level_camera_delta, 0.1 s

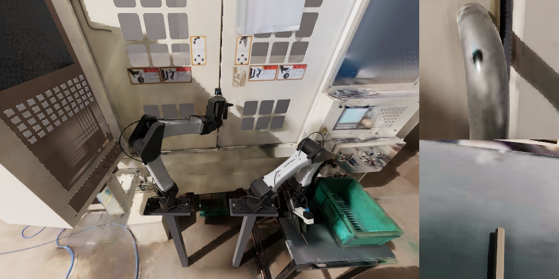R 449 856 360, 16 50 -85, -98 0 -18, 31. L 41 403 787, 7 11 99, 100 0 -7, 12. Camera 869, 0 62 78, 100 0 0

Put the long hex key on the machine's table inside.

R501503503502499500469 L501494507501500500488
